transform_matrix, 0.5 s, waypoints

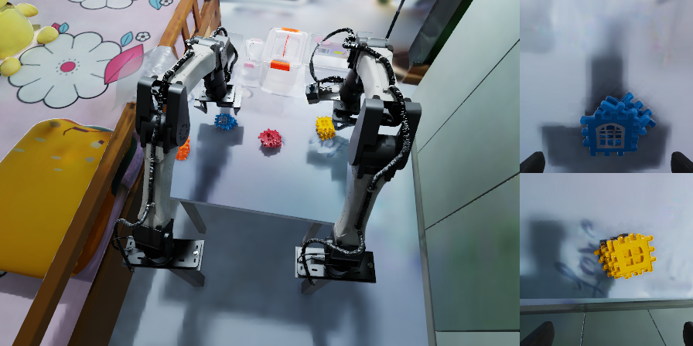R 411 -235 125, 9 7 -99, 99 -7 9, 94. L 449 124 61, 3 -1 -100, -1 -100 1, 94. Camera -167 -38 828, 46 3 -89, 6 -100 0
right matrix: 0.065 0.994 0.091 0.411 0.995 -0.072 0.075 -0.235 0.081 0.085 -0.993 0.125; gripper: 0.094
left matrix: 0.999 -0.015 0.034 0.449 -0.014 -1.000 -0.013 0.124 0.034 0.012 -0.999 0.061; gripper: 0.094

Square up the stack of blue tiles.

right matrix: -0.258 0.966 0.006 0.432 0.966 0.258 0.006 -0.228 0.004 0.007 -1.000 0.087
left matrix: 1.000 -0.005 -0.014 0.442 -0.005 -1.000 -0.003 0.123 -0.014 0.003 -1.000 0.047
